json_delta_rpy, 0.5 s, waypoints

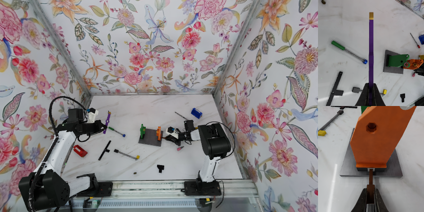R 305 -124 26, 15 85 -51, 98 -18 1, 11. L 300 265 190, 50 -44 -75, 0 -86 51, 6. Camera -120 -61 901, 64 0 -77, -1 -100 0

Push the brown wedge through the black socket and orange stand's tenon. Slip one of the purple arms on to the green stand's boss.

{"right": {"position": {"x": 2.0, "y": 12.6, "z": 1.5}, "rotation": {"roll": 0.3, "pitch": -0.1, "yaw": 0.1}, "grip": 0.00}, "left": {"rotation": {"roll": 0.1, "pitch": 0.0, "yaw": 0.0}, "grip": 0.00}}
